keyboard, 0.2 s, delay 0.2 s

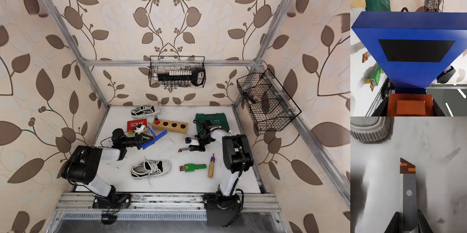R 96 857 426, -63 77 -5, -10 -3 99, 23. L -146 721 412, 99 1 10, 2 -100 -5, 45. Camera 912, -1 77 63, 100 1 0

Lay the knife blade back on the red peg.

R> x23 L> x45
